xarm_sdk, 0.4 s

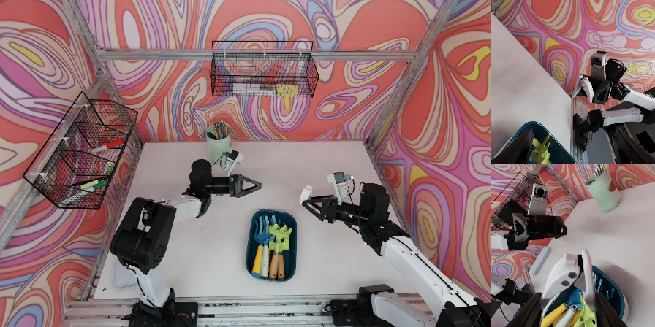R 273 -144 218, 47 85 -26, 55 -51 -67, 50. L 333 18 227, 1 -100 0, -63 -1 78, 81. Camera -116 61 887, 63 -1 -77, -1 -100 0
right.set_servo_cartesian([273.1, -143.8, 218.3, -111.3, -44.4, -13.7])
right.set_gripper_position(442)
left.set_servo_cartesian([332.6, 17.7, 226.5, 90.4, -38.8, 0.1])
left.set_gripper_position(714)

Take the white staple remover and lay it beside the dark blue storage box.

right.set_servo_cartesian([248.0, -205.0, 160.1, -139.5, -37.7, -8.0])
right.set_gripper_position(382)
left.set_gripper_position(725)
